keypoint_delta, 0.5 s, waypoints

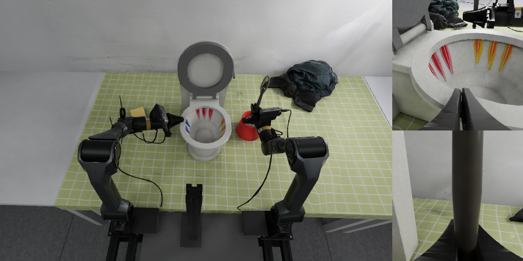R 273 772 627, -15 5 99, 99 -2 15, 9. L -55 754 538, 92 26 31, 32 -1 -95, 0. Camera 934, 1 84 54, 100 -1 0

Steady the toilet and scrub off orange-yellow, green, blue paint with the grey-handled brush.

R484358502505490500488491498 L502506499498508497498508497
